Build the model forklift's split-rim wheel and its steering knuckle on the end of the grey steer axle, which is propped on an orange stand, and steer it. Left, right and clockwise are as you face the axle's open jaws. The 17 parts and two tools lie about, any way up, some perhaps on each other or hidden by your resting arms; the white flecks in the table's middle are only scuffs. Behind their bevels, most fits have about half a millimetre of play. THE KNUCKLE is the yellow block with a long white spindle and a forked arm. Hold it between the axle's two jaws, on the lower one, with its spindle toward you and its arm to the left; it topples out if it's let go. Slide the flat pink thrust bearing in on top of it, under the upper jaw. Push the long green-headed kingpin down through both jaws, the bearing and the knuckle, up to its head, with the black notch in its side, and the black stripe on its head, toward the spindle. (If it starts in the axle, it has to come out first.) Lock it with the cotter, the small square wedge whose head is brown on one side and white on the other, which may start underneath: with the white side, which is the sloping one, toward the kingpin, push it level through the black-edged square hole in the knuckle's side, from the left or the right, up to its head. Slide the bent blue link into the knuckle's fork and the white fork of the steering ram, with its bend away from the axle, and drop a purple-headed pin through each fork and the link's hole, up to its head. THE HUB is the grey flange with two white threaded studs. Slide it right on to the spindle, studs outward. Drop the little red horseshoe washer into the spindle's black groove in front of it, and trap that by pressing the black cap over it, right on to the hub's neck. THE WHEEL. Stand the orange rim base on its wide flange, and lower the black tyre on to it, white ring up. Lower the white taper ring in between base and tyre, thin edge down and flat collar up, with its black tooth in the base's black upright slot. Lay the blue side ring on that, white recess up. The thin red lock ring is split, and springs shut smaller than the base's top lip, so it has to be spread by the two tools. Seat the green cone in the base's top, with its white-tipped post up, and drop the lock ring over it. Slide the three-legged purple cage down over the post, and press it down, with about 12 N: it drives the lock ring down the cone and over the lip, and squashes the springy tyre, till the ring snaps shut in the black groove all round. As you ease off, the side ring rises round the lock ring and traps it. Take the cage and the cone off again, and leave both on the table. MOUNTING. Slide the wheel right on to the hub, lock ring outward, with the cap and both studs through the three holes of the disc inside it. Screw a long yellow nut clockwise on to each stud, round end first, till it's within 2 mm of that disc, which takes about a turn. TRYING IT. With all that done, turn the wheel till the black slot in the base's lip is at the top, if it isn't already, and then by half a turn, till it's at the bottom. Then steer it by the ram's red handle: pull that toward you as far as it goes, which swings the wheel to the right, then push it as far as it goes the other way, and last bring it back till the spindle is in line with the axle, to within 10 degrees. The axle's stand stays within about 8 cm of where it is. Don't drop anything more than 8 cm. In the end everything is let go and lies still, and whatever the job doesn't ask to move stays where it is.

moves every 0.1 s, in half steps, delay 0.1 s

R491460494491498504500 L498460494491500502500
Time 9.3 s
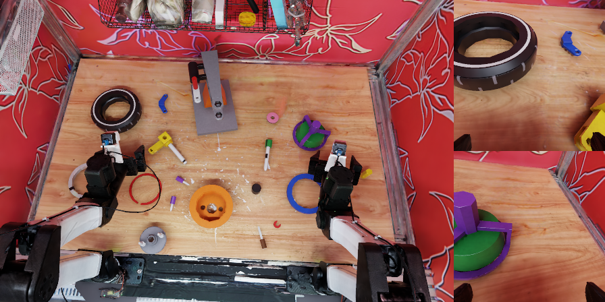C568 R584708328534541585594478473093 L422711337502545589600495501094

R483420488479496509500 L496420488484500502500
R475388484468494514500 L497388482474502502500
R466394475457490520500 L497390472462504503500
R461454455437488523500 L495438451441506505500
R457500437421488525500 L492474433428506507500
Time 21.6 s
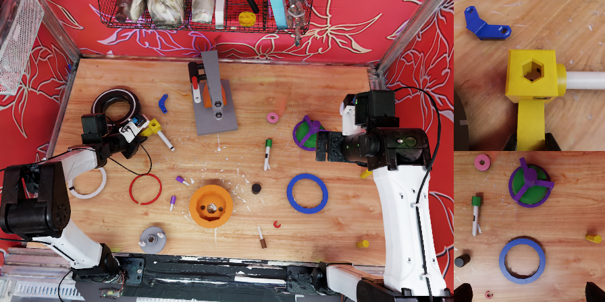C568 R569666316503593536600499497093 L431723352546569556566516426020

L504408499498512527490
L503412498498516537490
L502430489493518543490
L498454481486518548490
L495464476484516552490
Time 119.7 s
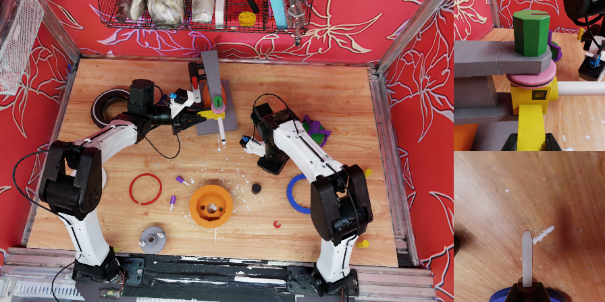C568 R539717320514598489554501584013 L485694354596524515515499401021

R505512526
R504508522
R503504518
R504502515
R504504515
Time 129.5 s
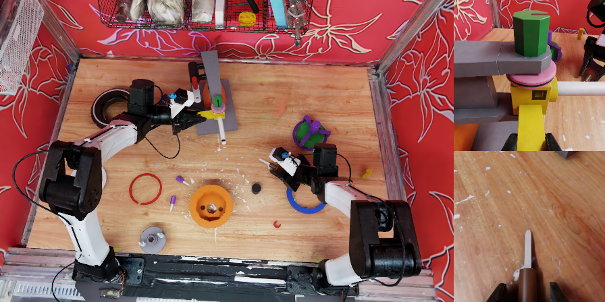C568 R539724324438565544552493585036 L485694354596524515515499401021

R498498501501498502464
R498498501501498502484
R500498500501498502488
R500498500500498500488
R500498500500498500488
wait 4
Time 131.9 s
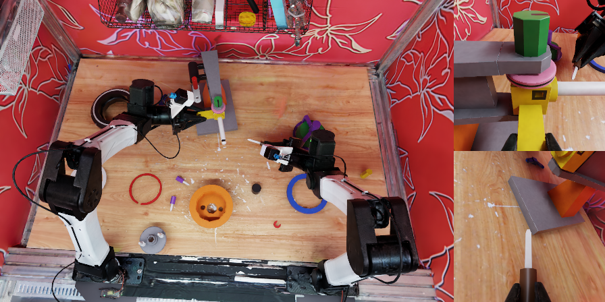C568 R529706338427541555526443578013 L485694354596524515515499401021

R469444546565476496490
R469444541565478496490
R467446540565478496490
R469448539564478494490
R470448540564478494490
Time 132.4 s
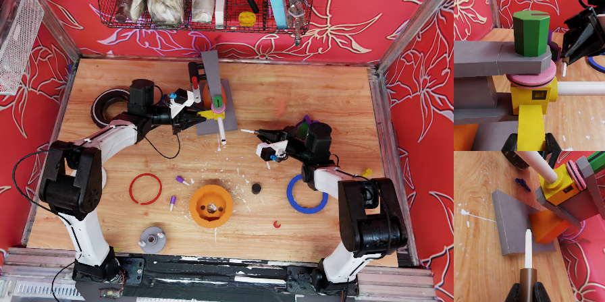C568 R524701345420525554514420558013 L485694354596524515515499401021

R471448537564478494490
R471450535562478496490
R471452532560478497490
R472454529558480496490
R479462519545486496490
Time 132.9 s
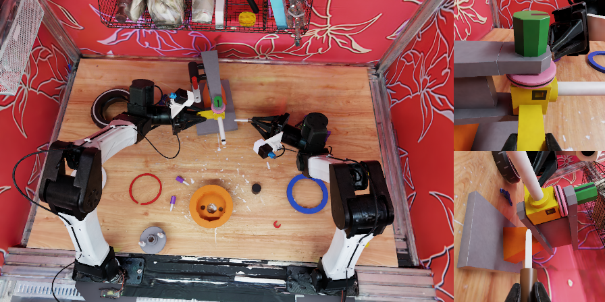C568 R519695353413511548505405531013 L485694354596524515515499401021

R481466515540488497490
R482470513536490498490
R485476516533490497490
R488480514526494498490
R486478515529492498490
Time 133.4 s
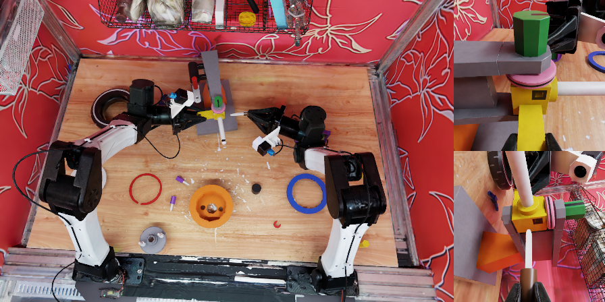C568 R516691356409503541501401511013 L485694354596524515515499401021

R483474518533490497490
R485480516527494499490
R489486508517498499490
R494490502510500500490
R497492502508502501490
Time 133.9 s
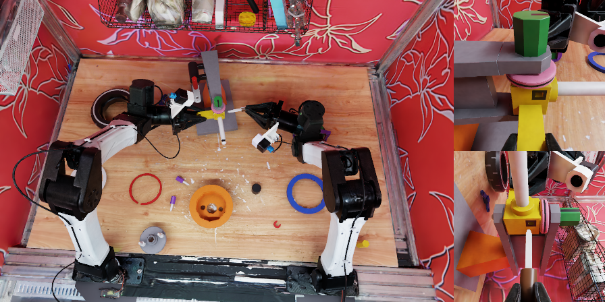C568 R514689358407500536500400499013 L485694354596524515515499401021

R498492504507502502490
R498492507506504501490
R499494506
R498494504
R501494504
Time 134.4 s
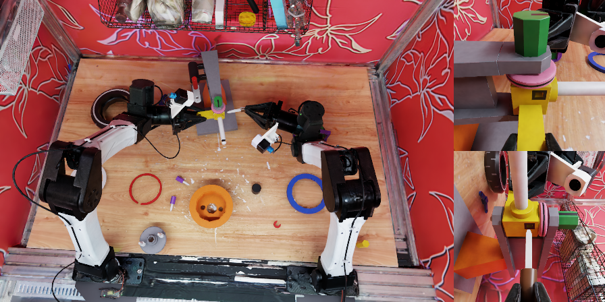C568 R514688358406499535500400496013 L485694354596524515515499401021

R501496504
R501496504
R501496502
hold
hold
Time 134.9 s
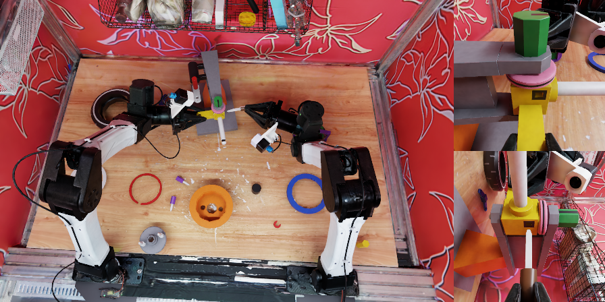C568 R514688359407499536500400496013 L485694354596524515515499401021

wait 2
R497498500497500502490
R494500499494502502490
R492500499494502502490
R489500498493502500490
R493502498493500500490
R496502498493500500490
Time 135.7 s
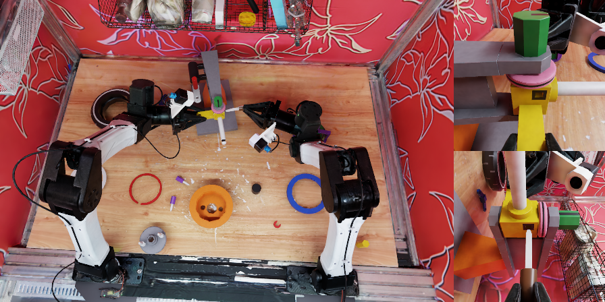C568 R512688359407499537500400497013 L485694354596524515515499401021

R500500497494500502490
hold
hold
hold
hold
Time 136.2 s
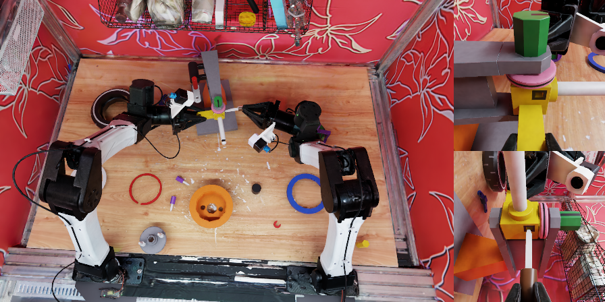C568 R512688359407499537501400498013 L485694354596524515515499401021

hold
hold
hold
hold
hold
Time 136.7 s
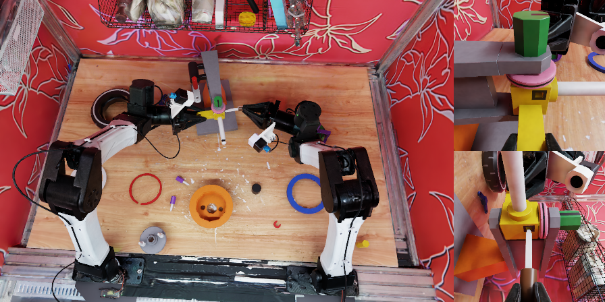C568 R512689359407499537501400500013 L485694354596524515515499401021

hold
R500496500
R500494500
R500496500
R500496500
R500496500
R500496500
R500496500
hold
R494498499
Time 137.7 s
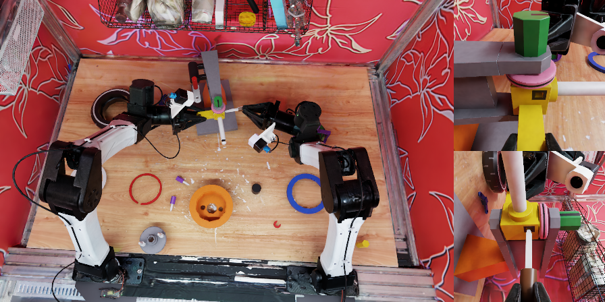C568 R512688359407499537501400500013 L485694354596524515515499401021

R489500498
R483500498
R486500498
R492500499
hold
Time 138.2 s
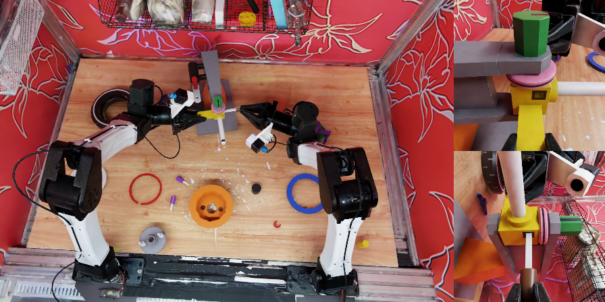C568 R510688358407499537501400500013 L485694354596524515515499401021

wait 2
R489500498500500500508
R479500496
R472500496
R471500495
R482500496
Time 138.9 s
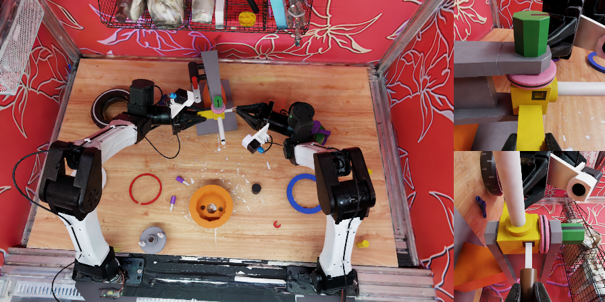C568 R507688358407499537501400500013 L485694354596524515515499401021

R483500498
R485500496
R483500498
R479500496
R479500496
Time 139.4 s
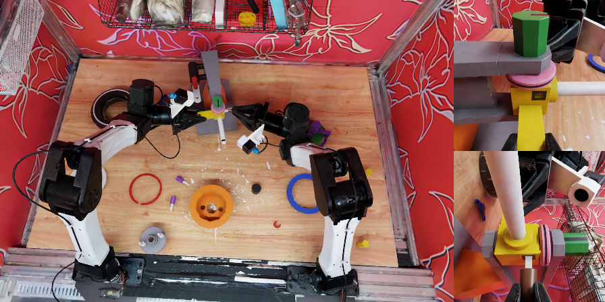C568 R504688357407499537501400500013 L485694354596524515515499401021

R479500496
R485500496
R489500498
R494500499
R494500499
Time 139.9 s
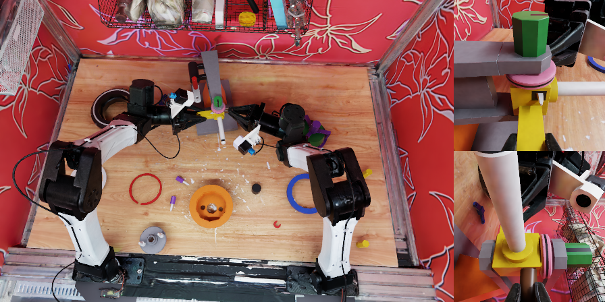C568 R502688357407499538501400500013 L485694354596524515515499401021

R494500499
R494500499
R496500498
R497500500
R497500500
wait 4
L500500500500500500522
L500500500500500500522
L500500500500500500513
hold
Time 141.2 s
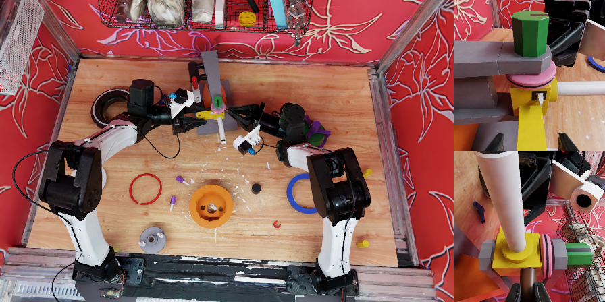C568 R502688357407499538501400500013 L485694354596524515515499401042

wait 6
L482496496
L462490493
L444484490
L432480486
L433490491494490505500
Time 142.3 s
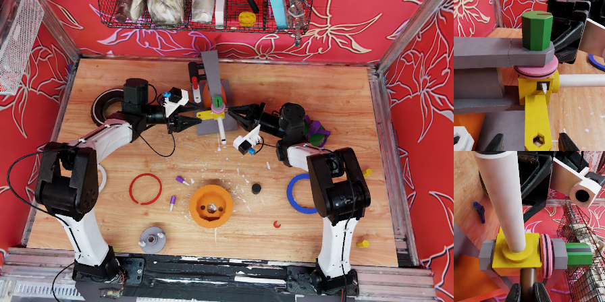C568 R502688357407499538501400500013 L480692355596524516517500401042

L434506495486478511500
L442520504478468514500
L448530517475460517500
L457534525473454518500
L459538529472452519500
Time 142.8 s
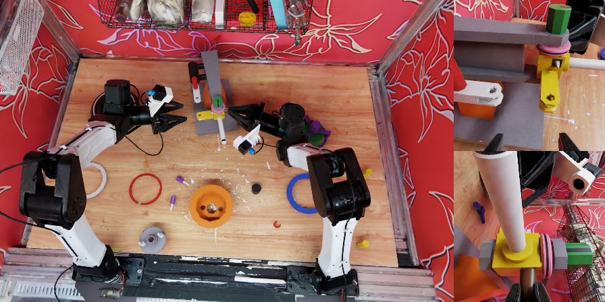C568 R502688357407499538501400500013 L469692356591531528531495405042

L460536533473448521500
L459534536475448519500
L458536534473446521500
L457538533472446519500
L460540530472446519500
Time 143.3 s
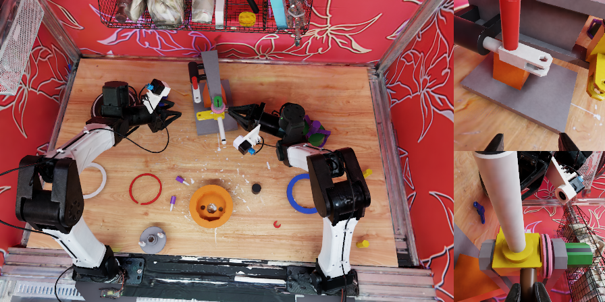C568 R502688357407499538501400500013 L462698363575546547558487419042

L463536531473446521500
L463532533475446519500
L461528537476444521500
L460528540477444520500
L458538537475444519500
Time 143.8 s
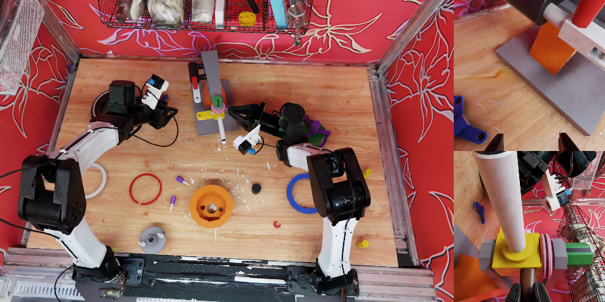C568 R502688357407499538501400500013 L457702368554561558580485442042

L458552534470444520500
L455564529469444521500
L454566525467444523500
L454562522469446521500
L461550515475458517500
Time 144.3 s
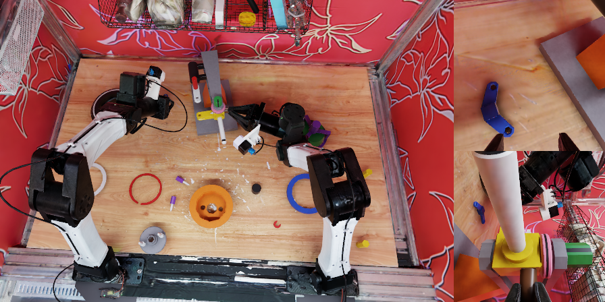C568 R502688357407499538501400500013 L451706376529573562595489470042

L464548509478462517500
L467546503479466516500
L472544506481468515500
L475542504482474513500
L477540503484476512500
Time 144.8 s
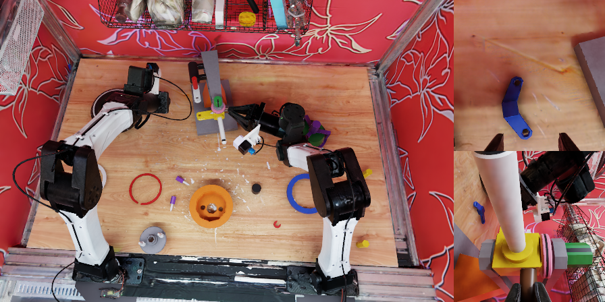C568 R502688357407499538501400500013 L447709379512580559599493489042

L477540503484476512500
L477540503484476512500
L480538503484478512500
L483536498487484510500
L485534494489488508500
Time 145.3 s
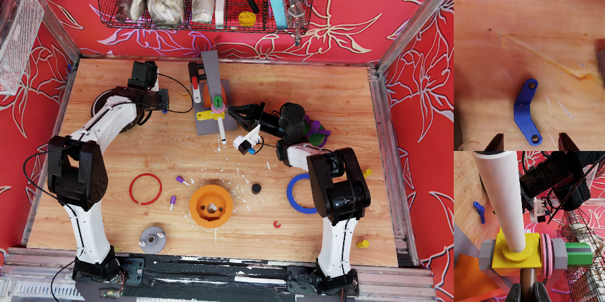C568 R502688357407499538501400500013 L444711381503583555600496500042

L488532491490492507500
L491530494493494508500
L492528496493494508500
L492528496493494508500
L495526496495496506500
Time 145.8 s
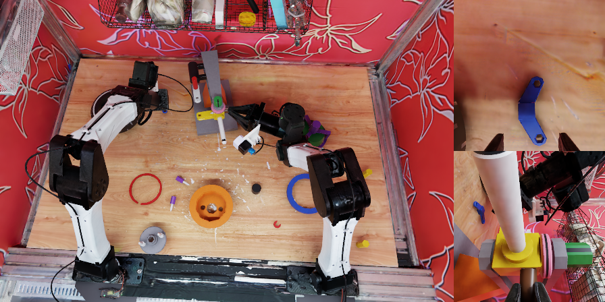C568 R502688357407499538501400500013 L443713381500584554600498503042

L496516498495498504500
L498504501
hold
L500496503
hold
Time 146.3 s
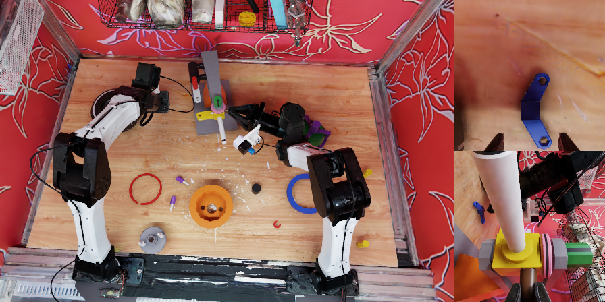C568 R502688357407499538501400500013 L443716381498586551600500504042

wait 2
L498514507
L496524515
L495528519502500499500
L499526521
L501516522
L501510524506500498500
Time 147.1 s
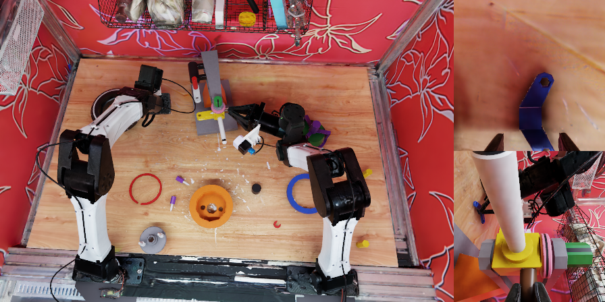C568 R502688357407499538501400500013 L443721381497587549600501504042

L500506523508500497500
L499506521506500498500
L497508520506500498500
L496512521
L496508518
